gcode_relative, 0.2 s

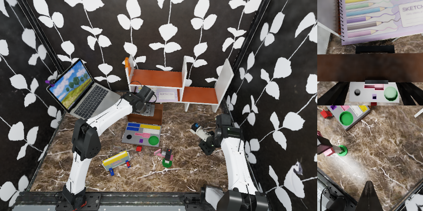R 226 -284 152, 29 29 -91, 71 -71 0, 0. L 451 20 147, 53 -4 -85, -12 -99 -4, 96. Camera -131 -64 882, 65 -1 -76, 0 -100 2

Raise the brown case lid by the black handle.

T2 G91 G1 X6.2 Y-1.5 Z-0.8 A0.1 B-0.2 C0.0 S96.2
